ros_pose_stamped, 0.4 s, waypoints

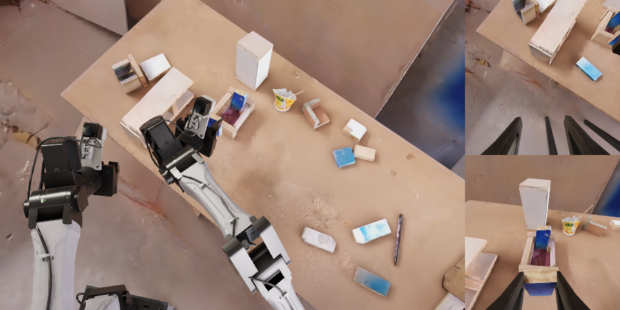R 481 110 142, 86 -31 -42, -33 -94 3, 36. L 288 310 205, 56 5 -83, 9 -100 0, 52. Camera 56 -29 1060, 35 7 -93, 20 -98 0
right_pose: {position: {x: 0.4812, y: 0.1100, z: 0.1424}, orientation: {x: 0.831, y: -0.132, z: 0.531, w: 0.102}}
right_gripper: {position: 0.0361}
left_pose: {position: {x: 0.2877, y: 0.3096, z: 0.2045}, orientation: {x: -0.955, y: -0.042, z: -0.293, w: 0.011}}
left_gripper: {position: 0.0521}

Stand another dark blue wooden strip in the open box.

right_pose: {position: {x: 0.4839, y: 0.1079, z: 0.1585}, orientation: {x: 0.808, y: -0.148, z: 0.560, w: 0.113}}
right_gripper: {position: 0.0249}
left_pose: {position: {x: 0.2877, y: 0.3094, z: 0.2048}, orientation: {x: -0.956, y: -0.041, z: -0.291, w: 0.012}}
left_gripper: {position: 0.0531}
